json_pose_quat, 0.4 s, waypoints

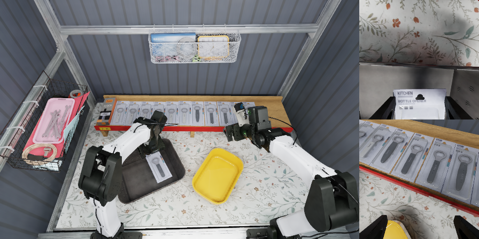R 413 -195 178, 67 26 -70, 33 -94 -4, 88. L 354 181 86, 16 11 -98, 44 -90 -3, 67. Camera -107 54 902, 62 -1 -78, -2 -100 -1
{"right": {"position": [0.413, -0.195, 0.178], "rotation": [0.083, -0.910, -0.148, -0.379], "gripper": 0.088}, "left": {"position": [0.354, 0.181, 0.086], "rotation": [0.036, -0.970, -0.225, -0.089], "gripper": 0.067}}

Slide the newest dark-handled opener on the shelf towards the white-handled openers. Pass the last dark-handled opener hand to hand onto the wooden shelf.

{"right": {"position": [0.372, -0.159, 0.187], "rotation": [0.063, -0.883, -0.225, -0.406], "gripper": 0.089}, "left": {"position": [0.364, 0.170, 0.128], "rotation": [0.005, -0.956, -0.265, -0.124], "gripper": 0.054}}
